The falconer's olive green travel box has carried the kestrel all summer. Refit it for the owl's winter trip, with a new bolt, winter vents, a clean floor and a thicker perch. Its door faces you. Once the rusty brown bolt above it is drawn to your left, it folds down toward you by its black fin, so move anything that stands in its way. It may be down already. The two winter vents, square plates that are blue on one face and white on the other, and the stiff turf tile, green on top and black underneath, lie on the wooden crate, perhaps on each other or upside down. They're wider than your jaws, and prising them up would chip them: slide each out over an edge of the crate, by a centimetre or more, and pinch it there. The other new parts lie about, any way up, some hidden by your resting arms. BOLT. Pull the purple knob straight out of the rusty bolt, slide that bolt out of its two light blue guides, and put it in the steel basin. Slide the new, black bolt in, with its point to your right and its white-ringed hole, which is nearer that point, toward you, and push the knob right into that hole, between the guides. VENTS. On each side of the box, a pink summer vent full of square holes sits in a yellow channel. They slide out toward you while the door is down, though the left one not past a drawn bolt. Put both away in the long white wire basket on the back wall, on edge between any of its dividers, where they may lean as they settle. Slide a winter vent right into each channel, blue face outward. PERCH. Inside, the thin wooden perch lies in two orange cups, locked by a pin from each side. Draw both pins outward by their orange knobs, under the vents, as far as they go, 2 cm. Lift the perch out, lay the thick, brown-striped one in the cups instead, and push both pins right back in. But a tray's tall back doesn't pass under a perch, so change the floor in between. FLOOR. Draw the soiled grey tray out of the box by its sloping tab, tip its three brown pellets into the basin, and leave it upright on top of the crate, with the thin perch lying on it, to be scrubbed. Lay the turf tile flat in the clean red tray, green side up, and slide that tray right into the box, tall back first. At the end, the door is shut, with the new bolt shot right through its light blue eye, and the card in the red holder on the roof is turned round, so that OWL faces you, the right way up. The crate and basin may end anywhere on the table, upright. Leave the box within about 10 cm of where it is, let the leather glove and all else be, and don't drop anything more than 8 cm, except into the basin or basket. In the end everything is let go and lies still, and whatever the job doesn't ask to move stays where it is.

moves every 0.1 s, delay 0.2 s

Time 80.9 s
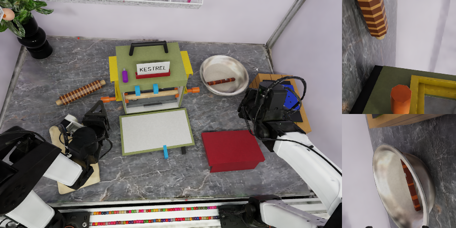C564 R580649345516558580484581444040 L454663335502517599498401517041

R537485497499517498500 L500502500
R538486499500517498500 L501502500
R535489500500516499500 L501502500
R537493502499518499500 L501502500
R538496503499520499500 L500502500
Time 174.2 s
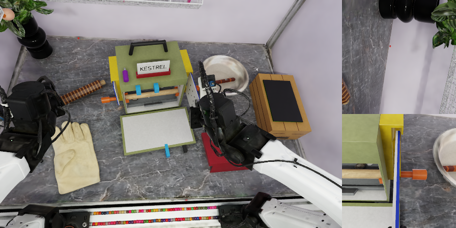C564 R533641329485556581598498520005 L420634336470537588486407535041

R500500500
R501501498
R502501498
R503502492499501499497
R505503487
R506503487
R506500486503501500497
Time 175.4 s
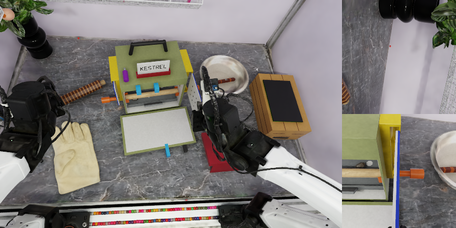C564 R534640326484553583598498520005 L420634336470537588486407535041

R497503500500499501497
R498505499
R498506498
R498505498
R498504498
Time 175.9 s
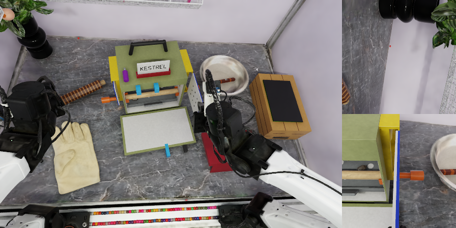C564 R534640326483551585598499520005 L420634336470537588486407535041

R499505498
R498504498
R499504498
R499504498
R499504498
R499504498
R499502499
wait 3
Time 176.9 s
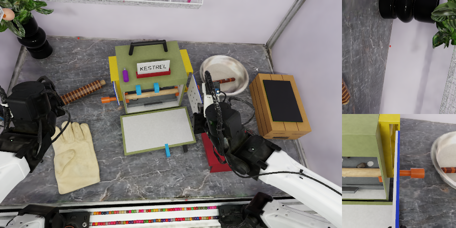C564 R534641326483551584598499521005 L420634336470537588486407535041

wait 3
R499501501
R497501503
R495502503499500499497
R493503504
R494501503
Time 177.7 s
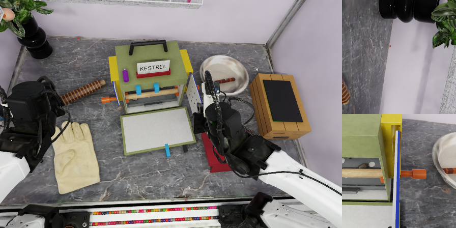C564 R534641326482551584598499521005 L420634336470537588486407535041

R495496503
R497492502
R497492502
R497492503
R497492503
R497492503
R498493502
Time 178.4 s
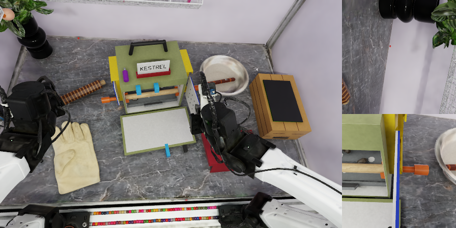C564 R533644326483553583598498522005 L420634336470537588486407535041

R500497501
hold
R502501500
hold
hold
hold
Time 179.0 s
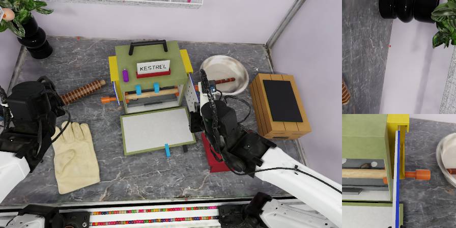C564 R532641327482552584598499522005 L420634336470537588486407535041

hold
hold
R502502500
R503503501499501499497
R503503501
R503502501
R503502500
R503501500
R503501500
R503501500
R502501500
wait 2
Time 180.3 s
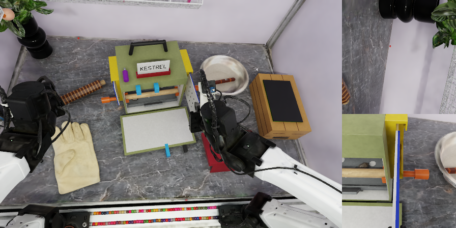C564 R532642327483552584598498521005 L420634336470537588486407535041

hold
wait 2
R500499502
R500499503
R499500504
R499501505
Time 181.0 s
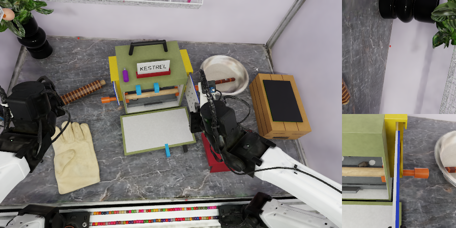C564 R532642327483553583598498521005 L420634336470537588486407535041

R498500506
R497499508499499500497
R496496509
R496497509498499501497
R497500507
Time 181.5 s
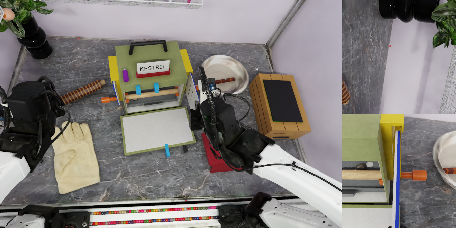C564 R533642329485553583598498520005 L420634336470537588486407535041

R497501506497499500497
R497501507497499500497
R498501506497498500497
R498501503
R498502500
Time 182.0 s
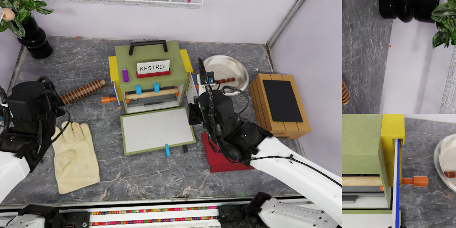C564 R532640331485554583598498519005 L420634336470537588486407535041

R498502500
R498502500
R498502500
R498502500
R498502500
R498502499
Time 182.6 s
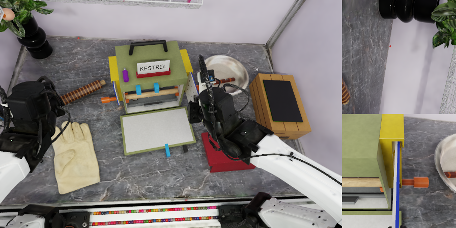C564 R532640332484555582598499520005 L420634336470537588486407535041

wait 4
R498501502500499500508
R497501505
R495501507500499501500
R495501508
R496500509
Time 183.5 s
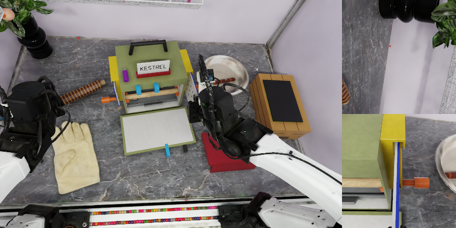C564 R531640333484556581598499520005 L420634336470537588486407535041

R496500508
R496500509
R496500509
R496499509
R496499509
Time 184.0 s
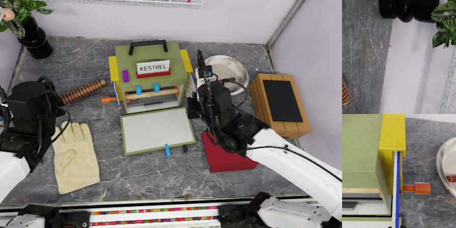C564 R531641336484556581598499520005 L420634336470537588486407535041

R496499509
R497499509
R497499509
R496499509
R496499509
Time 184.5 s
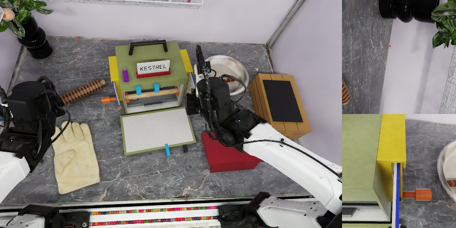C564 R530641339484556581598499520005 L420634336470537588486407535041

R497499510
R497498510
R497498510
R496498510501500500500
R497498510
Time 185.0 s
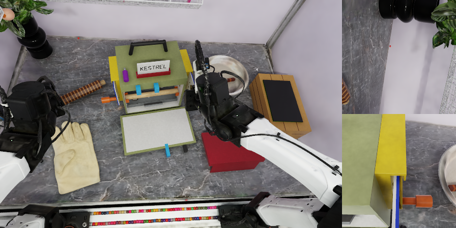C564 R529641342484557581598499521005 L420634336470537588486407535041

R497498509
R498498509
R497498510
R497498510
R497498510
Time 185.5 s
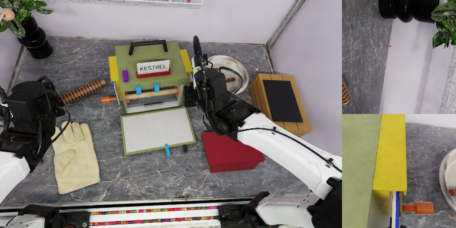C564 R529641346484557581598499520005 L420634336470537588486407535041

R498498510
R498498510
R498498508
R498498505
R499498503
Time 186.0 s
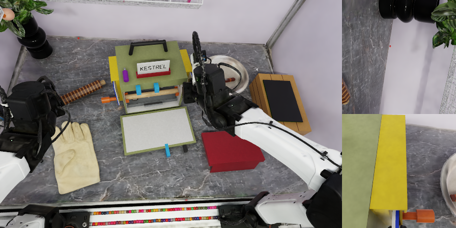C564 R528641348484557581598499521005 L420634336470537588486407535041

R499498503
R499498503
R499498503
R499497503
R499498503
R499497503
R499497503
R500500500500500500500
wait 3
R500500500500500500514
R500500500500500500509
R500500499500500500505
R498501497
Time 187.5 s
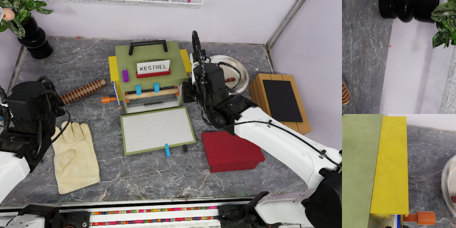C564 R528641350484557581598499520012 L420634336470537588486407535041

R499502496
R500502496
R500502496
R502504487498501499500
R505505478498502499500
R511504465497502499540
R517503455496502499540
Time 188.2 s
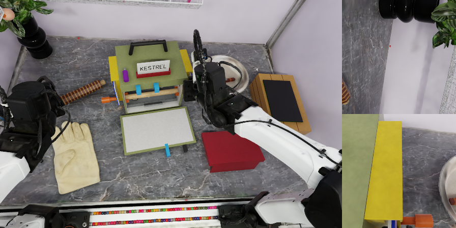C564 R529641350484556581598499520015 L420634336470537588486407535041

R515500460497501501540
R522502474496499502533
R539509488494501501523
R543514495493502500508
R545514495493502500500
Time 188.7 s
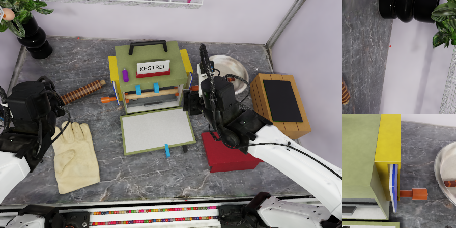C564 R533639338484556581598500520082 L420634336470537588486407535041

R542512494494502501500
R543511493494502501500
R546510494494503501500
R545510494494503501500
R543511493494502501500
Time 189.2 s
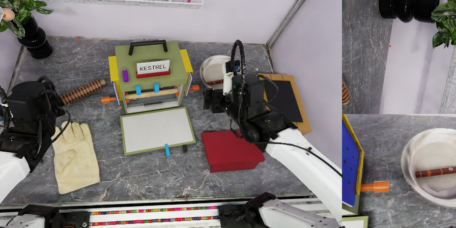C564 R551640340488560579599503513086 L420634336470537588486407535041

R542512492494502502500
R542512492494502502500
R541511493494502502500
R540511493494501502500
R540510494495501503500
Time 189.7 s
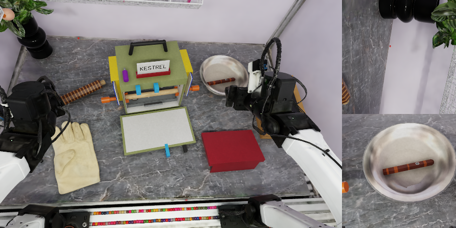C564 R570641341494562578600505504086 L420634336470537588486407535041

R539509495495501503500
R539508497495502503500
R538507499495502504500
R538506500496502504500
R539508499496502504500
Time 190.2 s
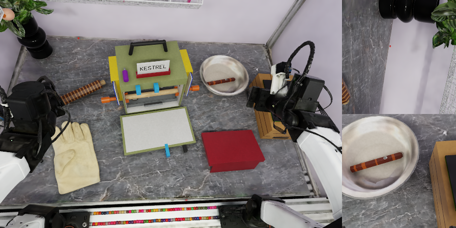C564 R588643341498566575600508496086 L420634336470537588486407535041

R539509498496503504500
R539510498496503504500
R539512498496503504500
R539513498496504504500
R536514497495504504500
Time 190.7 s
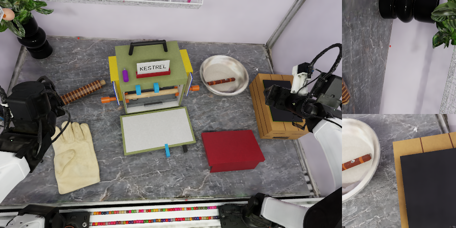C564 R606646342501568573599511488086 L420634336470537588486407535041

R524511497496502503500
R519511497498501502500
R516512497
R517513498499501502500
R518512499
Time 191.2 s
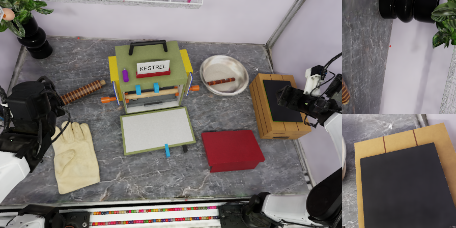C564 R618650343504571570598512482086 L420634336470537588486407535041

R512506500
R510504500
R508503500
R508506499501500501500
R508508498
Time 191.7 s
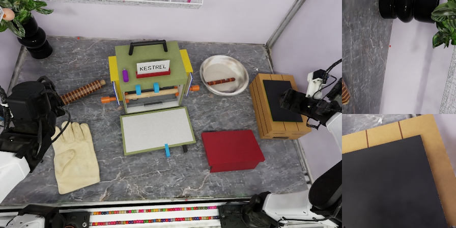C564 R623654342504572569597513481086 L420634336470537588486407535041

R508510497
R507511497499501502500
R505509497
R502508496
R502506496
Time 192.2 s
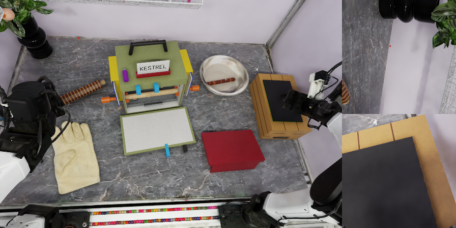C564 R625655343505572569597512480086 L420634336470537588486407535041

R502505496
R502505496
R502505496
R501505496
R499505497
R498505498
R498505498
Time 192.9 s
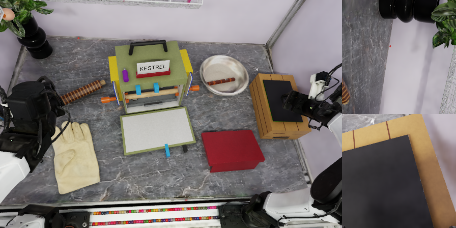C564 R626656342505572569597513479086 L420634336470537588486407535041

R499504498
R500502499
hold
hold
hold
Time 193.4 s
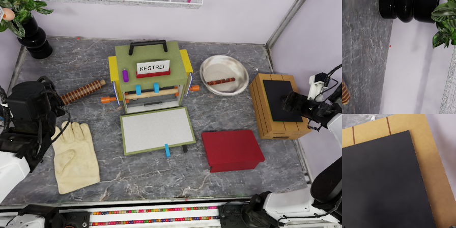C564 R626657342504573569597514479086 L420634336470537588486407535041

R499503501
R497505502499499501500
R497507502
R498508502498499501500
R497505502
R495502502500498500500
R491500502
R486500502500497500500
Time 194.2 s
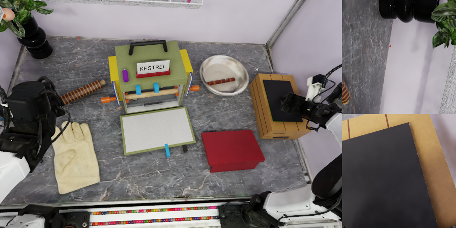C564 R626660342503574567597515479086 L420634336470537588486407535041

R481500501500496500500
R478500500499495501500
R478500498499495501500
R478500497498496502500
R479500496498496502500
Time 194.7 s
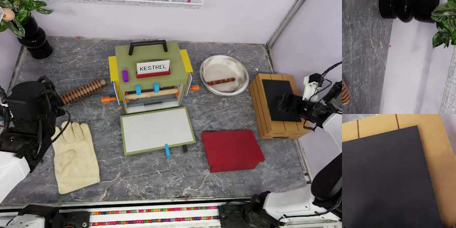C564 R623660343502573568598513483086 L420634336470537588486407535041

R480499496498497502500
R480499496498497503500
R480499496498497503500
R482499495498498503500
R485499495498498503500
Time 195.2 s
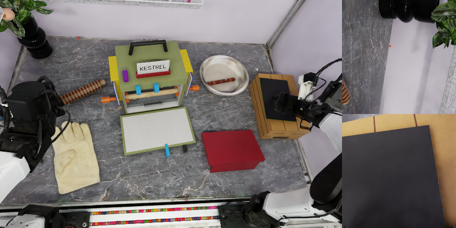C564 R619660344500573568598513487086 L420634336470537588486407535041

R488499495498499503500
R489499495498499503500
R489499495498499503500
R489499495498499502500
R490499495
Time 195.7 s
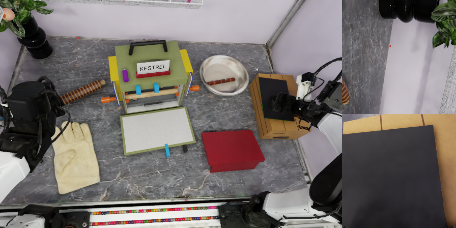C564 R618660343499573568598513488086 L420634336470537588486407535041

R494500497
R498500498
hold
hold
R503500498500501501500
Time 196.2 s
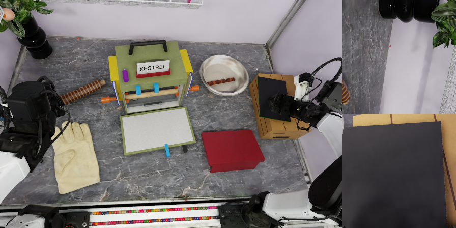C564 R615660342497574567598514489086 L420634336470537588486407535041

R506501496499501501500
R508500496
R508499497
R509495496
R510490495
R504480498498503500460
R497470502499506500460
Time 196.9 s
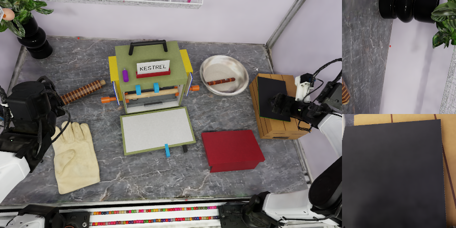C564 R615659341495574567598517489086 L420634336470537588486407535041

R487463511505509500473
R479461518510512499494
R476465522512515500500
R489477517510514499500
R492481516511518502500
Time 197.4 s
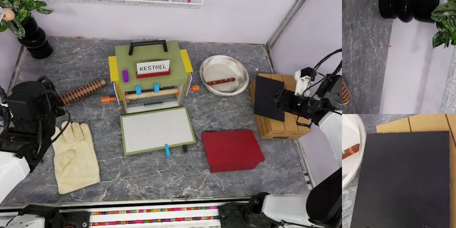C564 R609652341494575566597521485042 L420634336470537588486407535041

R490480515514522504500
R486477515517525505500
R486473516521526506500
R496472515522529507500
R501474514523530508500
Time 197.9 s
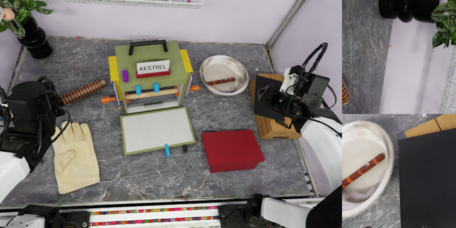C564 R594649344500569573591531471042 L420634336470537588486407535041

R504474512523530508500
R505474511524529509500
R507474510525529509500
R508474509525529509500
R509476508526529510500
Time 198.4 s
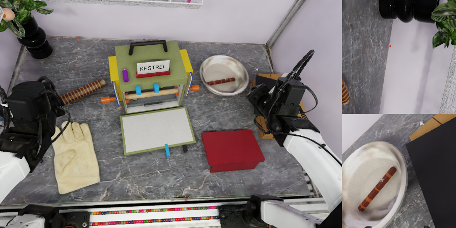C564 R586648345513558580576547454042 L420634336470537588486407535041

R510476507526529510500
R512478505526529510500
R512480504526529510500
R512485503526529510500
R513489502525528510500
